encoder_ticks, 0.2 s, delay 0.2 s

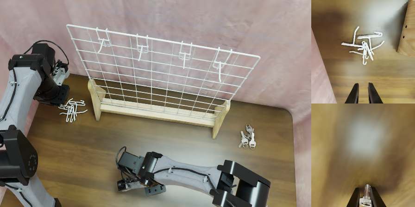R joints 68 111 71 -51 1 -36, 125 0 15, -1 -2 -100, 97 23 -2, 18. L joints 2 113 100 -77 1 12, 374 323 128, -1 1 -100, -17 -98 0, 16. Camera 16 2 947, 40 -1 -92, -1 -100 1
2818,3306,2853,1472,2054,1637,18,2068,3331,3184,1172,2055,2179,16

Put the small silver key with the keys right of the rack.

2814,3307,2835,1498,2053,1645,8,2068,3331,3184,1172,2055,2179,17
